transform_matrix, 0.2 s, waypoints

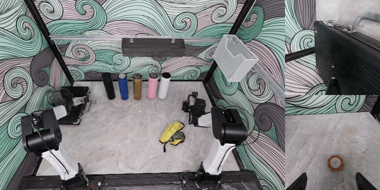R 471 -344 57, 88 -7 -46, -8 -100 0, 75. L 479 457 99, 79 15 -59, -58 -11 -81, 3. Camera -94 21 828, 64 -3 -77, -2 -100 2
right matrix: 0.460 -0.083 0.884 0.471 -0.041 -0.997 -0.073 -0.344 0.887 -0.003 -0.462 0.057; gripper: 0.075
left matrix: 0.182 -0.583 0.792 0.479 -0.983 -0.108 0.146 0.457 0.000 -0.806 -0.592 0.099; gripper: 0.003

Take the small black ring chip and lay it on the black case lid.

right matrix: 0.444 -0.091 0.891 0.473 -0.038 -0.996 -0.083 -0.347 0.895 0.003 -0.446 0.059; gripper: 0.076
left matrix: 0.223 -0.578 0.785 0.479 -0.975 -0.133 0.179 0.469 0.001 -0.805 -0.593 0.077; gripper: 0.016
